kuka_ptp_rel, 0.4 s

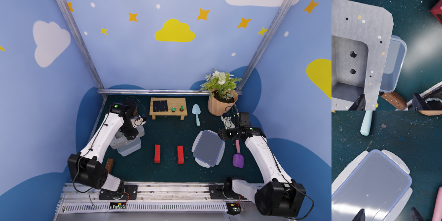R joints -4 67 56 -50 -7 -12, 287 -302 163, 49 8 -87, 17 -99 1, 48. L joints -14 85 84 -83 -2 37, 259 247 193, 10 3 -99, -75 -65 -9, 52. Camera -121 65 880, 63 -2 -78, -1 -100 2

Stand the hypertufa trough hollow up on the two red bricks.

R: GRIP(47.6)
L: PTP_REL {A1 2.95, A2 1.68, A3 -0.29, A4 0.69, A5 -0.17, A6 6.65}
L: GRIP(51.0)
